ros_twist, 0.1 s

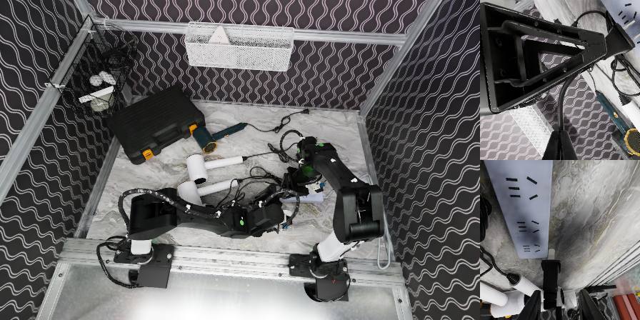R 236 -177 105, -17 42 -89, -98 -13 12, 35. L 225 -126 165, 90 -32 -29, -7 57 -82, 4. Camera -163 -30 988, 51 2 -86, 7 -100 1

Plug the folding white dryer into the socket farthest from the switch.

right_twist: {linear: {x: -0.010, y: 0.013, z: -0.034}, angular: {x: 0.00, y: 0.00, z: 0.00}}
right_gripper: {position: 0.034}
left_twist: {linear: {x: 0.000, y: 0.000, z: 0.000}, angular: {x: 0.00, y: 0.00, z: 0.00}}
left_gripper: {position: 0.000}
